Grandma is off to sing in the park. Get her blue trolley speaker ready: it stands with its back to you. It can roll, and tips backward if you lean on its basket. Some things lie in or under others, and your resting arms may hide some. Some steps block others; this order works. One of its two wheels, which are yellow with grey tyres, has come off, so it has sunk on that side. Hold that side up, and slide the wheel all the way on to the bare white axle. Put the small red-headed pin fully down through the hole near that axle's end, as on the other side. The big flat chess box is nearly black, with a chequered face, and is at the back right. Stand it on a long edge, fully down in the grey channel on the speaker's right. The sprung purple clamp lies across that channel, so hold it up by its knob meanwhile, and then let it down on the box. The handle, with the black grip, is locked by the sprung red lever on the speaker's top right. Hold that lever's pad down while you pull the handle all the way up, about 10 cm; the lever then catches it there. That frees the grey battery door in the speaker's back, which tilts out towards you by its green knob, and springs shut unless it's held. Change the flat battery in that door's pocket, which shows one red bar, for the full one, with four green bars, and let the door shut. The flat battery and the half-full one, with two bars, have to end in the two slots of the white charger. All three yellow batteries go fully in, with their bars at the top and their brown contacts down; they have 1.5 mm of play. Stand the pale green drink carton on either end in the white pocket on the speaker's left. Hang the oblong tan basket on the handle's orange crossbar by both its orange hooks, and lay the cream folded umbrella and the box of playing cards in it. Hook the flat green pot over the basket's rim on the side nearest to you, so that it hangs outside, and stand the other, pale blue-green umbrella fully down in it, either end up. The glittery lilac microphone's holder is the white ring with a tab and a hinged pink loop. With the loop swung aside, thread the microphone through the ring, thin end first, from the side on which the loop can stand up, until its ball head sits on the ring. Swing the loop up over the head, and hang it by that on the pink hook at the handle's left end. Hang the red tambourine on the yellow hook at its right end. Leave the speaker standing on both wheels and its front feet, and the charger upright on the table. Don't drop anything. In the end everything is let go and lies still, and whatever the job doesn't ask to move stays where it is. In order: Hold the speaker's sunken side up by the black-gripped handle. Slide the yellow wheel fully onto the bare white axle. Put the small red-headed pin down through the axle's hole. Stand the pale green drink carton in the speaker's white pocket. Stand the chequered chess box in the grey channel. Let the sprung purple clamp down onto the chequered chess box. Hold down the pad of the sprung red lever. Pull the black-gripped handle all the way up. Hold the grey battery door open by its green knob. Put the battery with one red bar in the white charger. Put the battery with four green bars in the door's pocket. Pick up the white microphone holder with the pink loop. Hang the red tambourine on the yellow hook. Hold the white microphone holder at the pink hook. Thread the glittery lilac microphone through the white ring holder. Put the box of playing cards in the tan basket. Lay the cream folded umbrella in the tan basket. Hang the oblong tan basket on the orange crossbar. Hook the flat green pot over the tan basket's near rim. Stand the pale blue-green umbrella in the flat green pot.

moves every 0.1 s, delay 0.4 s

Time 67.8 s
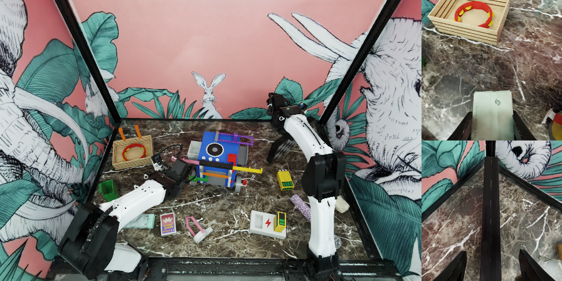C551 R591679413555572541561498421059 L452697362463572559586502552040

L500499500500500500493
hold
hold
hold
L500484500
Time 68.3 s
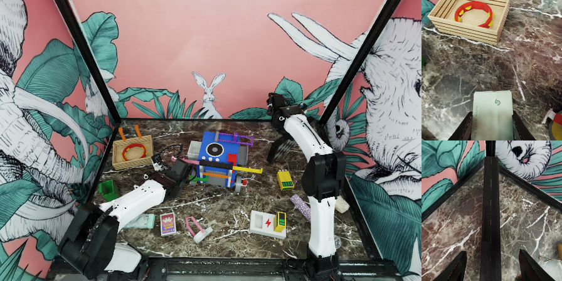C551 R591679413555572541561498421059 L452697362463572559586502552039

L500469500
L496452506500506500490
L493439513502512498490
L490437520503519498490
L492441524502525499490
L501450531500530500490
L509453537499532500490
L518454547501532500490
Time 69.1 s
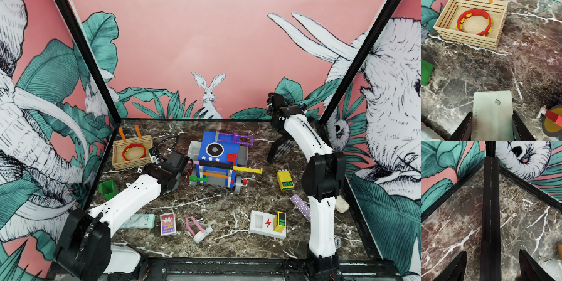C551 R591679413555572541561498421059 L449684364467574558589502546039

L525457555502531500490
L533464549504527500490
L538467541506523499490
L540468533508519498490
L532471525508514498490
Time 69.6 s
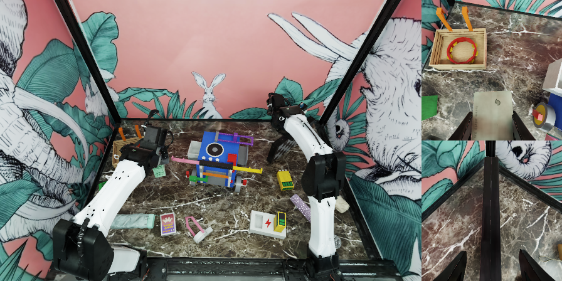C551 R591679413555572541561498421059 L448669377486578561598504518039

L536473524509512497490
L539474524509511497490
L545474527510511496490
L544475527510510496490
L538477524509508496490
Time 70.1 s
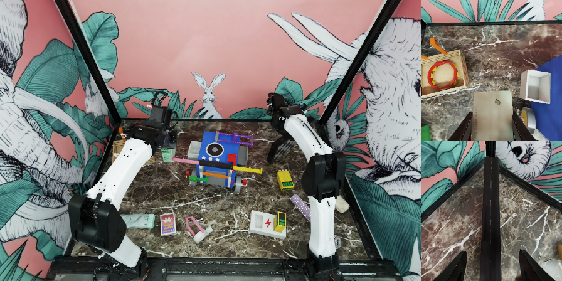C551 R591679413555572541561498421059 L459663388498578562600503498039

L531478521509506496490
L528479519509506496490
L526481517508505496490
L526480518508505496490
L521480516508504496490
